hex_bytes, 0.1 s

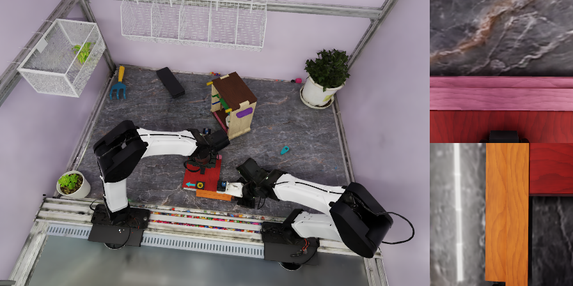R 96 874 262, -43 90 3, 12 3 99, 0. L -24 861 408, 3 97 25, 99 0 -14, 18. Camera 888, 2 87 50, 100 -2 0

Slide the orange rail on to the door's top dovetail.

8148028097FF7F4809FFF800800800800800800FFF
